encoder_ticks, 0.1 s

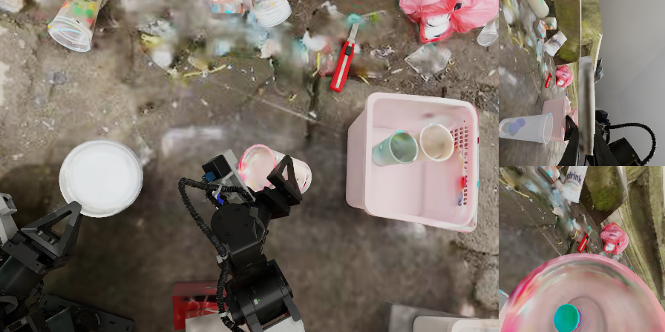R joints 43 94 75 -15 42 -38, 408 -1 246, 91 -6 -41, 34 -49 80, 86. L joints 49 28 20 8 64 -90, 236 270 262, 96 -27 0, 1 1 100, 14. Camera 279 99 856, 20 -11 -98, 32 -93 17
2538,3112,2905,1874,2522,1612,86,2602,2366,2277,2135,2782,1018,14

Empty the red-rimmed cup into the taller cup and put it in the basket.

2580,3069,2851,1918,2647,1639,84,2602,2366,2277,2135,2782,1018,12
